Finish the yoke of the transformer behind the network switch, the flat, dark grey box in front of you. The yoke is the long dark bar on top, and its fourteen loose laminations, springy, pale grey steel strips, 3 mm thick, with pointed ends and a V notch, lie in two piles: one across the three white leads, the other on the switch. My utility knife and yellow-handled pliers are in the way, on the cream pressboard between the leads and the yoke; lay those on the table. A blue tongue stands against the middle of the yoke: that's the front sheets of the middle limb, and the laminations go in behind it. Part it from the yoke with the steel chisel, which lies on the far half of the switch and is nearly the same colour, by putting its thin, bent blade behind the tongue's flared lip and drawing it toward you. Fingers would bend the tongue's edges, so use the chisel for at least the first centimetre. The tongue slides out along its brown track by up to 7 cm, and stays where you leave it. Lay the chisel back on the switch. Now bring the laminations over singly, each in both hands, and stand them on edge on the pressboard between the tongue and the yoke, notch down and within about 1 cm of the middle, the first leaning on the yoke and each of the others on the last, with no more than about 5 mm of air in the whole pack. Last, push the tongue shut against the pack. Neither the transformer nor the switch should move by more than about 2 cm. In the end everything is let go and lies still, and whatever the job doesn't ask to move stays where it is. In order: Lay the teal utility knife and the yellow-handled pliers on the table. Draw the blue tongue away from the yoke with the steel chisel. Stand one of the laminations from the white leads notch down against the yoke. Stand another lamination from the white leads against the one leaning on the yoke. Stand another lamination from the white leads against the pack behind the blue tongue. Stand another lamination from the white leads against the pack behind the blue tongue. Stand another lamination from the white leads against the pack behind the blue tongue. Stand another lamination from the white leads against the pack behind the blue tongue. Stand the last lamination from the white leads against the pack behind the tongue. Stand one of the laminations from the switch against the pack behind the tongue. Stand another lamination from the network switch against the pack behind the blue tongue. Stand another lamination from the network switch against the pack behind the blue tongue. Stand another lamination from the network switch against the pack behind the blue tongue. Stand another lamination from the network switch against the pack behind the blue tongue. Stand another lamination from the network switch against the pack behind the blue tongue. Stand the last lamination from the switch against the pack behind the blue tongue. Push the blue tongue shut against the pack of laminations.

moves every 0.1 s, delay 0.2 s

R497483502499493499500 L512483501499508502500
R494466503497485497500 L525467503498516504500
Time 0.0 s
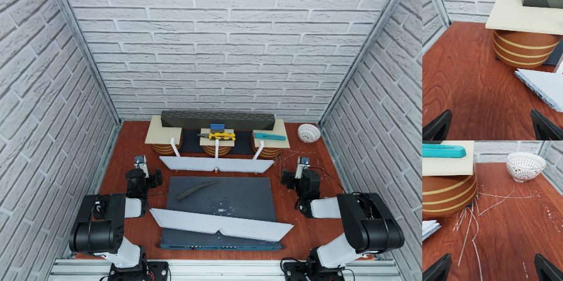C551 R595710379514546587599496486093 L430708378489546588599500512092

R491449506497479496500 L536450506498523506500
R487441508497475495500 L543442509498527506500
R482458506492472495500 L544457506494528507500
R480477503488471494500 L545473502491529507500
R480489504486471495500 L545485503489529508495
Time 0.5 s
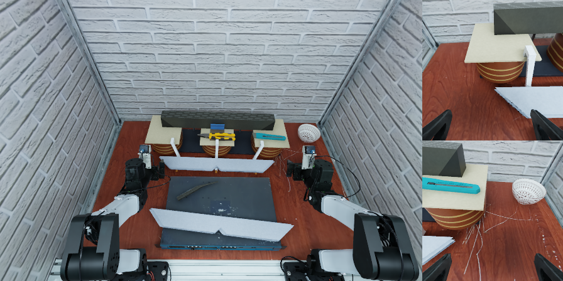C551 R595689384499543590600492505093 L441689383506543590599506490092

R480491506488470495500 L545487506491529508495
R481495510489470495488 L545490512492530508488
R481498512490470495488 L544495514493530507491
R480499513491470495484 L544499516493530507487
R481499514492470496490 L545500517494530507492
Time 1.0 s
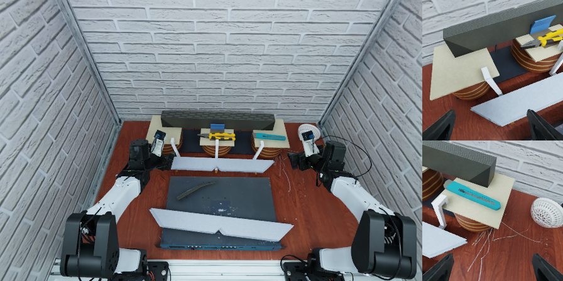C551 R591683390475554580592488536082 L456682389530553579590513457079

R481500514493471496486 L545500518495530507487
R482502513493471496491 L545501518496530506491
R482504513492471497487 L544502517496530506487
R483505513492471497491 L544503517496530506492
R484505512492471497491 L544503516495531506492
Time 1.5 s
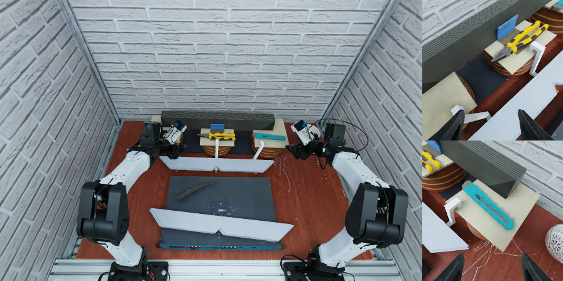C551 R586682401454562563572485567059 L474682401551561561566517427058

R484507509491471497500 L543504514495531506500
R484507506491473498500 L540505511494529506500
R484507502491475499500 L535507505493526505500
R485508496490479500500 L529508500492523504500
R487507490491485501500 L519508493493516502500
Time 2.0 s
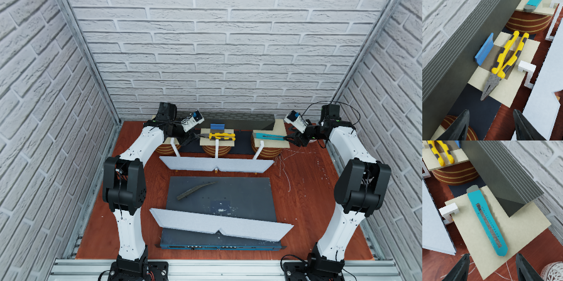C551 R584682411443567547551483584053 L487682412561566543541521411052

R487506489491487502500 L516508491493514502500
R486505490492488502500 L515507491493512501500
R487503495493488502500 L517504497495512500500
R486505493493489503500 L515505496494511500500
R486506491492490503500 L513507494493510500500
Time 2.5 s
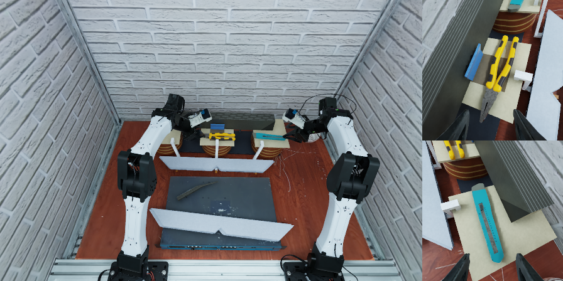C551 R583682414440571537537484591053 L493682414564570532525520405052

R486506490492491503500 L512506493494509500500
R486504492493492503500 L512506492494509500500
R487505491492492503500 L513506492493509500500
R487505490492493504500 L511506492494507499500
R488506488492495504500 L507509488493506499500
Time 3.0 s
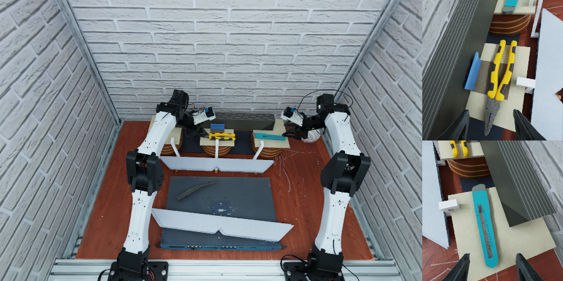C551 R583682416439572532530484594053 L497682418565571527517521404052

R488507485492496504500 L504511483491504499500
R489504487493497504500 L504506487494504498500
R489504488494497504500 L505505491495503498500
R491503491495498504500 L505504491495503498500
R494503494496498503500 L504503493496502498500
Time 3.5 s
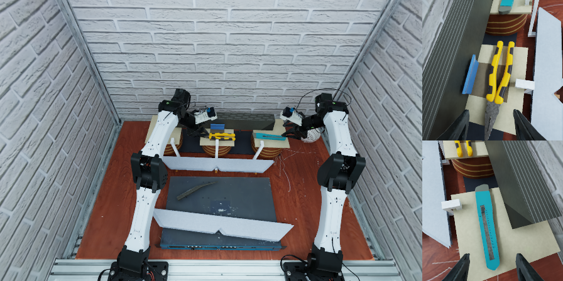C551 R581683414437573527528488595053 L497683416565573523515518403052

R497502497498499502500 L504502496498502498500
R499502499 L502502498
L501502499
L500503500
hold
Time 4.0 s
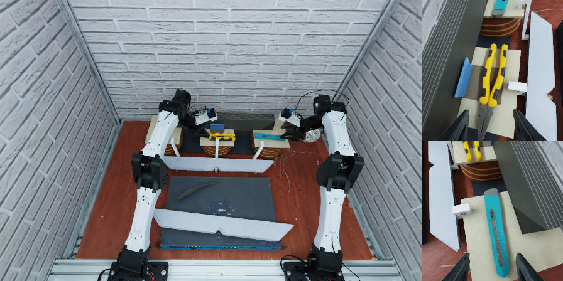C551 R579684413434572523527493596053 L498684414567572519513514402052

R501499501
R501499501
R501498501
R501494502
R501493501 L500498501
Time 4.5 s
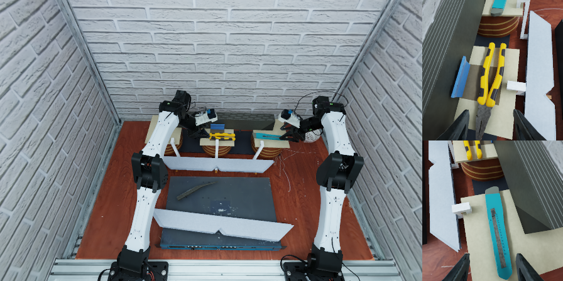C551 R579685413434572523527494596053 L498684414567572519513513402052

R501494500
R501494500
R501494500 L500498500
R501494500 L500497500
R501494500 L500497500
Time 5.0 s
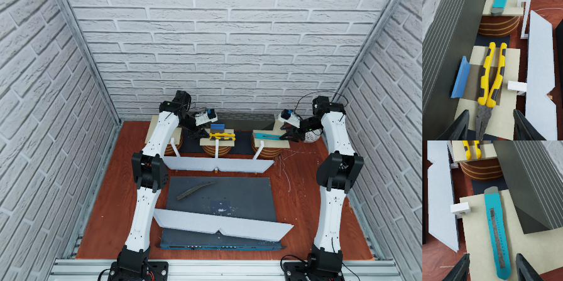C551 R579685413434572523527493596053 L498685414567572519513514402052

R501494500 L500494500
R501496499 L499495500
R500498499 L499495500
R500498499 L499495500
L500495500
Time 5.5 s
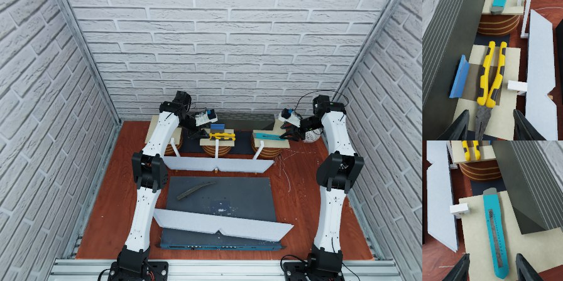C551 R579684413435572524527492596053 L498685414567572519513513402052

L500495500
L500495500
L499495500
L500495500
L500495500
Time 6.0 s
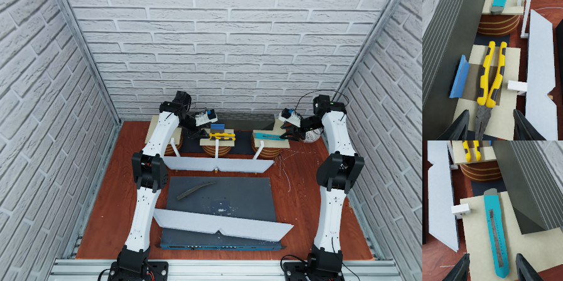C551 R579684413435572524527492596053 L498685414567572519513513402052

L500495500
R501502500 L500497500
R500502500
hold
hold
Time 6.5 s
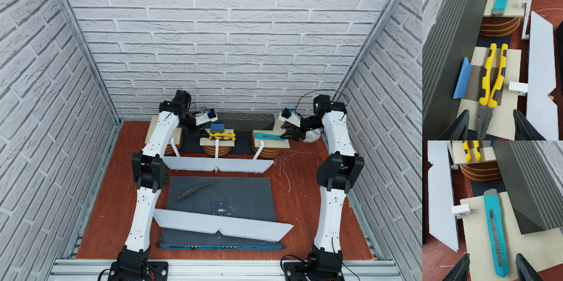C551 R579683413435572524527492596053 L498684414567572520513515402052

hold
hold
hold
R495512504498500502491 L504510504499501498495
R491520508497500504491 L508517507498501496495
R490521509497500504495 L509520508498502496500
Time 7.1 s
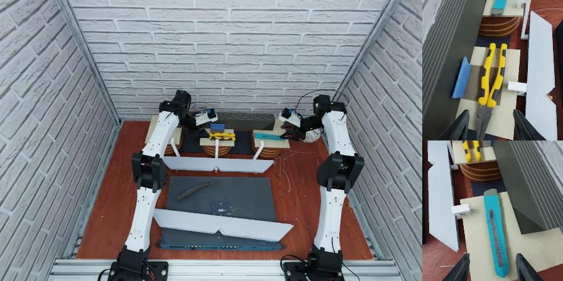C551 R579684413435572524527492596047 L498684414567572520513515402049

R488526509495500506500 L510528508496502495500
R488532508493500507500 L510534508495502494500
R489537508492500508500 L508538506493502495500
R491534506493500507500 L507537505493502495500
R492530505493500506500 L506533505494502495500
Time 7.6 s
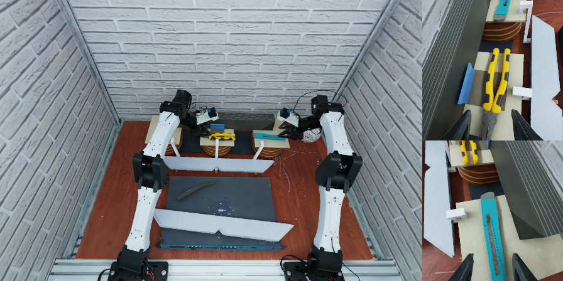C551 R577687415432569524527492596045 L500685416570569520512516402048

R493527504494499506500 L505531505494502495500
R493526505494499506500 L504533504494502495500
R493526504494499506500 L504536504493502496500
R494525503494500506500 L503535503494502496500
R494522501494500506500 L503534503494502496500
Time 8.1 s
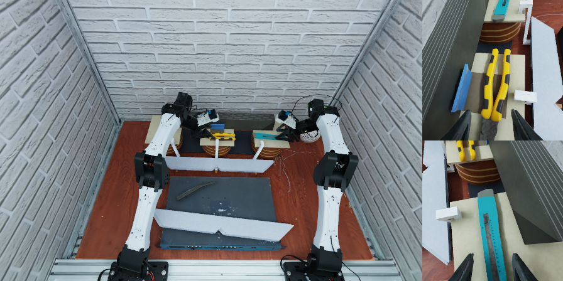C551 R576692417429567522527496596045 L502688417573567517511514402048

R494520501495500505500 L503530503494501497500
R495520500494500504500 L502526502495501497500
R496521500494500503500 L501526502495501498500
R496519500495500503500 L501525502495501498500
R496519500495500503500 L501525501495501498500
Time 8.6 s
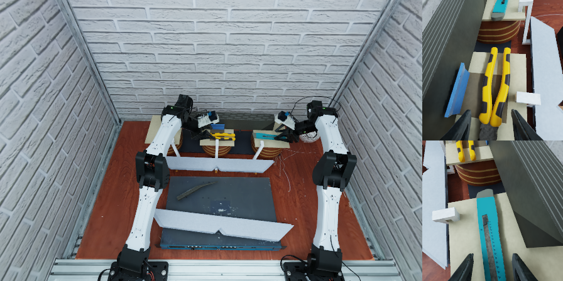C551 R576693417428566522526497596045 L503690417574566517510514401048

R496519500495500503500 L501525501495501498500
R497518500495500503500 L500523501495501499500
R498514500496500502500 L499518501496500499500
R498506500 L498509501
L497501500
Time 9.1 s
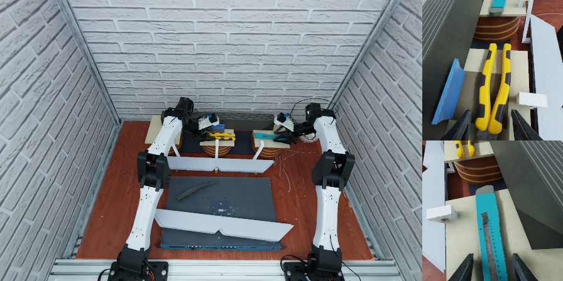C551 R575697417425564519526502596045 L504696417576564513509509401048

L497501500
L497501500
L497501500500499504500
L497501500500499504500
L497500500500499504500
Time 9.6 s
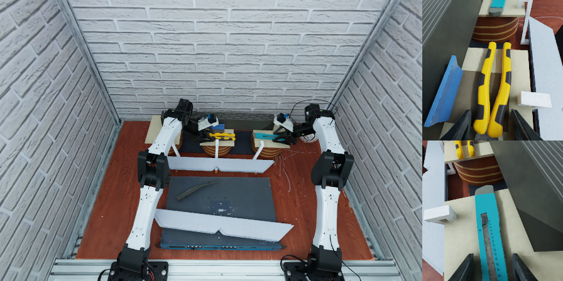C551 R575697417425564519527502596045 L503696417577563512509508401048

hold
hold
L503500500
L503500500
L503500500
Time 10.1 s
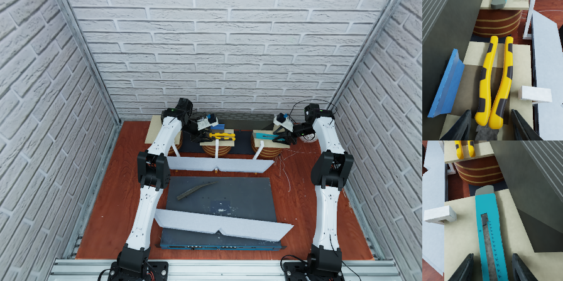C551 R575697417426564519527502596045 L502696417574566514511508401048

L502500500
L502500500
R501502499500500499492 L502501500500501498492
R501503499500500499492 L502502499500500498492
R501503499499500500484 L501502499500500499484
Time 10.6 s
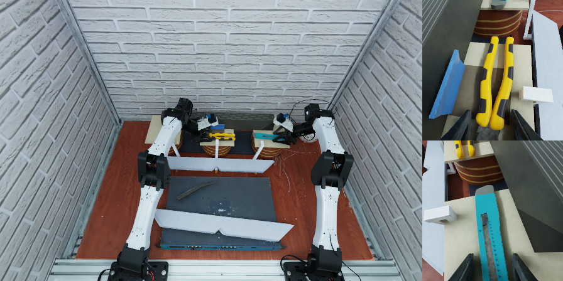C551 R575697417426564519527502596041 L502696418574566513510509401045

R501503498499500500484 L500502499500500500484
R505483488499500499484 L493490498500499502484
R509463479499500499485 L489478496499498503484
R508464479499500499485 L488474493499498502492
R507465484501500499492 L490473492500499501492
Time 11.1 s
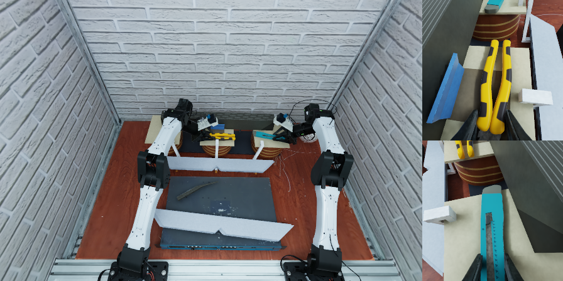C551 R575697415426565516526506596025 L502695417575565512509508401033

R505467493506500500492 L490475490500500500492
R505468498508500501492 L491471493
R505468500509500501490 L490468493503499499490
R505468501509500501490 L490465492503499499490
R504470501509500501490 L489462492504499499490
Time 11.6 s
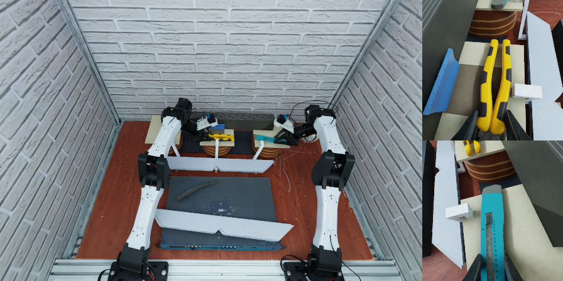C551 R575695412427566514526509596025 L501696415574567509509504400033

R501476501507500501490 L491461495505499498490
R498485501505499502490 L491461495505499498490
R497497501 L492461496506499498490
R498506502 L492461495506499498490
R498508502 L493461496506499498490
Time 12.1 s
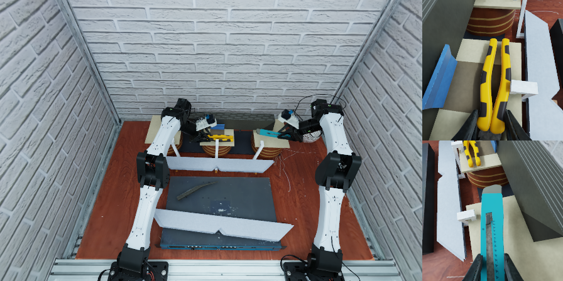C551 R577686412427565519526501596025 L500696415574567509509504400032

R499508502 L493461496505499498490
R500509502 L494462496505499498490
R500509501 L497465496505500497490
R500509501 L502470497505501497490
R500508501 L506481497503502497490
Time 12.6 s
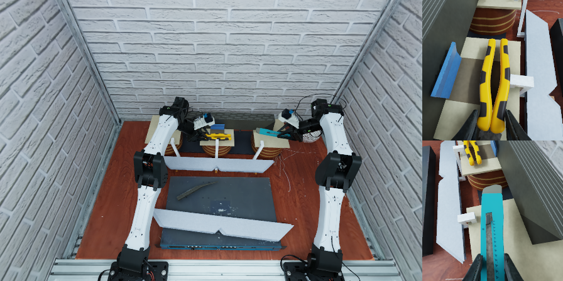C551 R576686412426564519526501597025 L497691414573568512511506401032

R500508500 L507496500501502497490
R500505500 L506508502
L504514503
L503514503
L502514504
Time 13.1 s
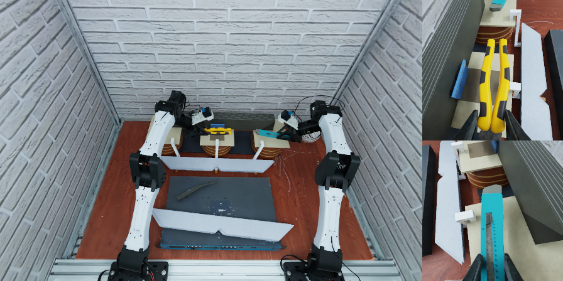C551 R576688412425564518526503597025 L497682413575565514510510401032

L502514504
L502513503
L501508502
hold
hold
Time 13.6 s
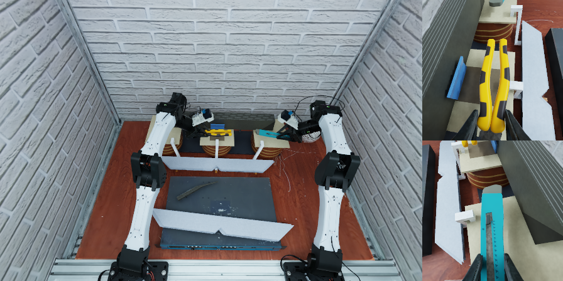C551 R576688412425564518526503597025 L497686414575565513510508401032

hold
hold
L500498499
L500497499
L499496500
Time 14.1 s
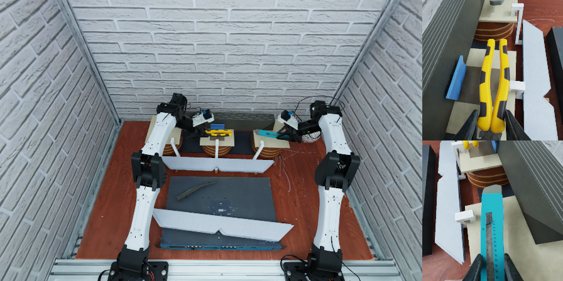C551 R576688412425564518526503597025 L498687414575565513510508401032

L499496500
L499496500
L499497500
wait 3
R508497492500505499490 L485498496501497500490
R515495484500510499490 L471498492501494500490
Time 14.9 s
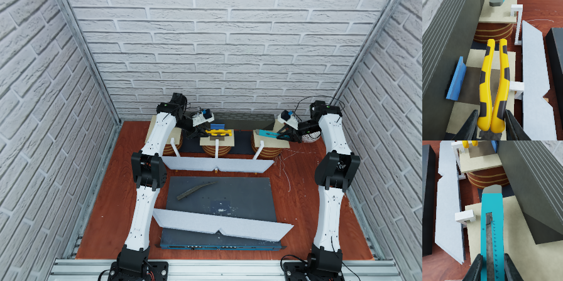C551 R576688412425564518526503597025 L498686414575565513510508401032

R521489479501514499490 L460494488502491500490
R521475493508512497490 L464479500508492499490
R519475491507512497490 L460479503509491501490
R519482489505512498490 L460484501508491501490
R520490482503514498490 L456492492504490501490
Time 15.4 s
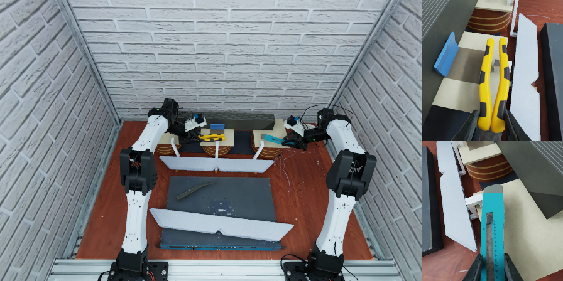C551 R583688403428564527539506592025 L486687409574565517518505402032

R518488490504512497490 L464492494504492501490
R522485492505513497490 L463488496506492502490
R523484492505514497490 L462488495506492502490
R524488484503515497490 L456489490505491502490
R520488489503513497490 L463490493504492502490
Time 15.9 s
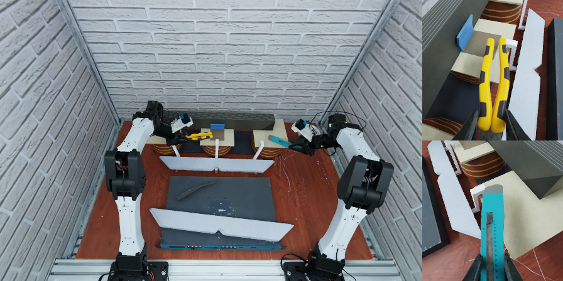C551 R589687395433565536552507585025 L472687405572565524528504404032

R520490490504513497490 L462490493505492502490
R521494489504514497490 L462492491505493502490
R524500484503516497490 L457494486503492502490
R520496490503512497490 L464493490504493502490
R521501493505513496490 L463492490504493502490
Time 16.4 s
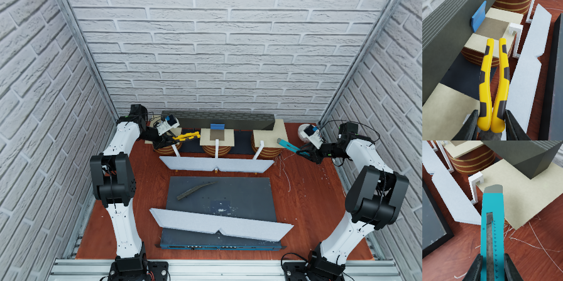C551 R596688386440565546566508575025 L457685402568565533539505408032

R520508492505513496490 L464492488504493502490
R521518485503515497490 L459493485503492501490
R518510492503512497490 L466494488503494501490
R520511498505511496490 L465493488503494501490
R518515499506510495490 L466494486502494501490
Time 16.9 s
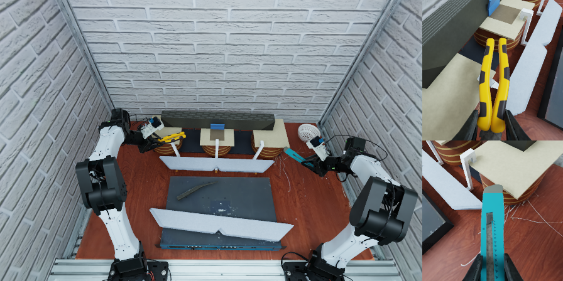C551 R601695379447566553576509564025 L442684399563565541549507413032

R517524494505511496490 L461495482501493500490
R515516497505509496490 L469494483501494500490
R516515502506509495490 L469495483501494500490
R517517504507508494490 L470497481501494499490
R516525500506509495490 L465498479501493499490
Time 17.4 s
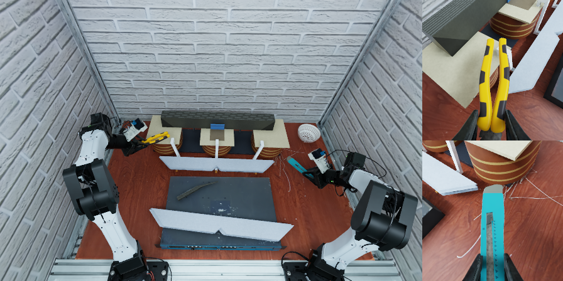C551 R604706374452566558582509557025 L427684395558566548557509418032

R515518502505507495490 L471498482501494499490
R514521507505505495490 L474504482501493499490
R512526510505504495490 L477511480501492499490
R510538508503503497490 L474518477501490499490
R508530506502503497490 L478511484502492500490
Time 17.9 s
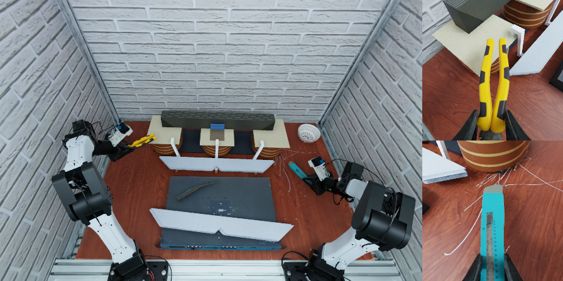C551 R606717372457566562585506553025 L415687389553566552566507425032

R510514509504503496490 L480515487504491501490
R510500510505503495490 L485520488504491501490
R508500507503502497490 L486530483503489501490
R507501505501502497490 L486522488503490501490
R506501505501502498490 L485523491504490502490
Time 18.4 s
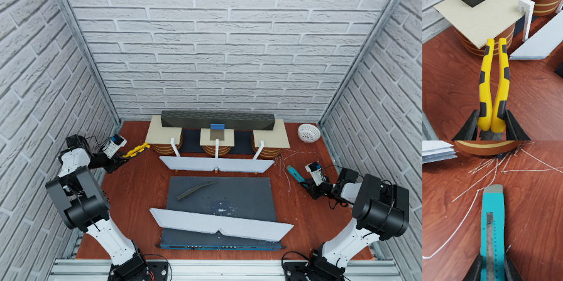C551 R606722372458565563585504552025 L410697382549566557573506432032

R506501504 L485524493504490503490
R504501503 L485530490504489503490
R503501502 L486525491502490502490
R502500502 L487522496503492503490
L488519501503495504490
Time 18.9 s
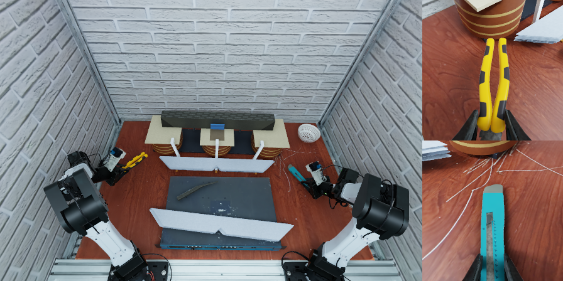C551 R608723373460565564586503551025 L407709377543565563580505440032

R501499501 L491523500502496503490
L493526497500496502490
L495527495498496501490
L495525495497497500490
L495522496498497500490
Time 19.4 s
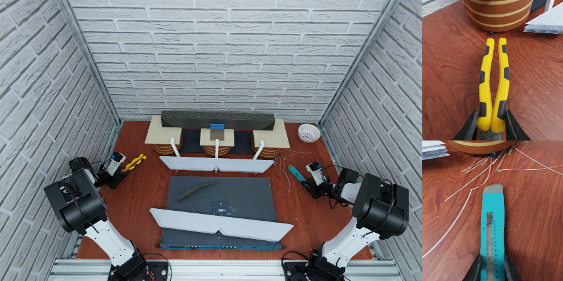C551 R608723373460565564586503551025 L406714378540563566581510442032

L495521495498497500490
L495520494498497501490
L496521493497497500490
L497519493497497500490
L497517493497497500490
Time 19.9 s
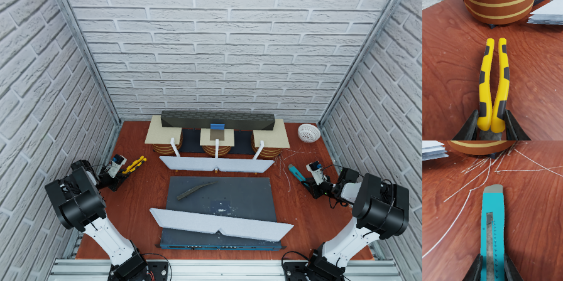C551 R608722374460565565586502551025 L405717379539563567581511442032

L497515493497497500490
L497513493497497500490
L497513493497497500490
L498514492496497499490
L498512493497497499490
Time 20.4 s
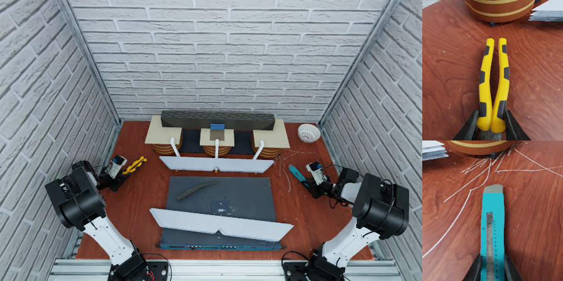C551 R608722374460565565586502551025 L405719378539563567581511443032

L498508496498498500490
L499503499
hold
hold
hold
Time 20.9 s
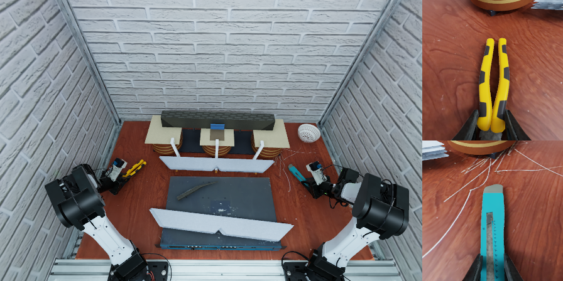C551 R608723374460565565586502551025 L404722377537565566583509444032

hold
hold
R499499500500500500518 L501499500500500500518
R500499500500500500518 L501499500500500500518
R500499500500500500514 L501500499499500499514
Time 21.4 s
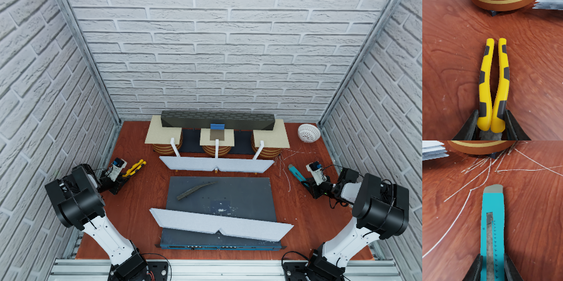C551 R608723374460565564586503551027 L404721377537565567583510445035

L502500498
L502500498
L502500498
R499478496 L502477491
R499455493 L501454485
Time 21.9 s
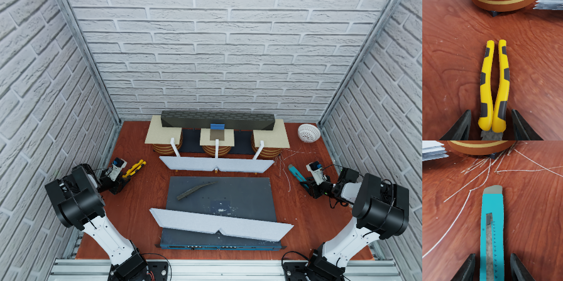C551 R608722373460566564586503551041 L404722377537565566583509445048

R500434490 L516441482500505500500
R500423489 L530437483501509500500
R497451488 L545457482499511499500
R493482486495499503500 L551478480496512497500
R492505487493499504500 L551489480496511497500
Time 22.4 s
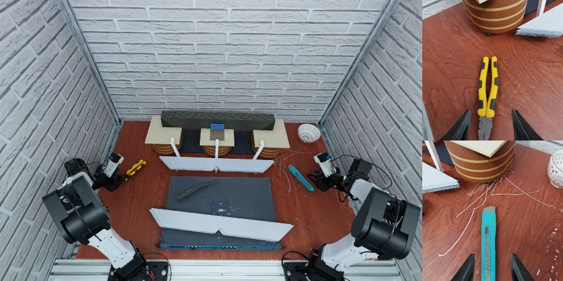C551 R610699374463563569587497550041 L409703372539565565581510442048

R494508490495499503500 L549498478496509497500
R497505494497499501500 L548500479497508498500
R498504496 L547500481498506498500
R498503498 L530499488499503499500
R499502499 L528499490499503499495
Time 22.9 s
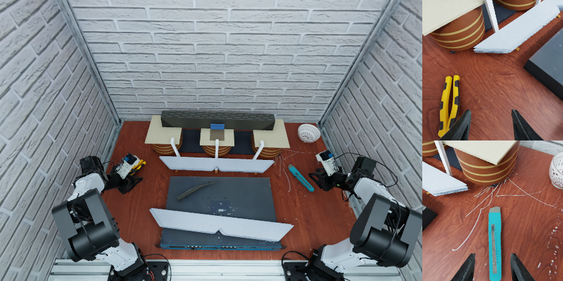C551 R608699370461565565586502550041 L432700364551565556571504430048

L529500491499503500495
L537501488499504500500
L528501491
L525501493500501502500
L526502493500501502500
